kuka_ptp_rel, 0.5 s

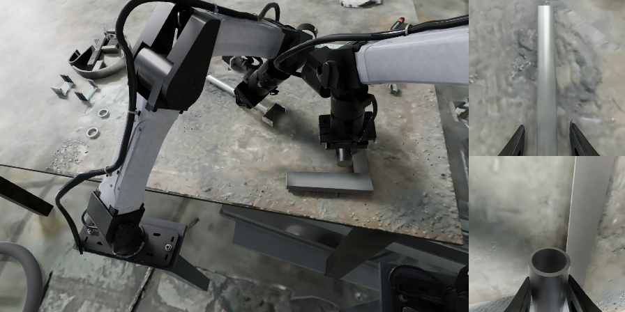R joints 39 112 75 -58 9 34, 273 -109 35, 3 -17 -99, 10 -98 17, 32. L joints -33 136 103 -59 -35 -95, 421 143 15, 28 51 -81, 87 -48 0, 44. Camera -89 -3 574, 49 20 -85, 22 -97 -11

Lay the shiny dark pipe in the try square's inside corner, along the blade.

R: PTP_REL {A1 0.14, A2 0.39, A3 0.02, A4 -0.13, A5 0.24, A6 -0.04}
R: GRIP(0.0)
L: GRIP(42.5)
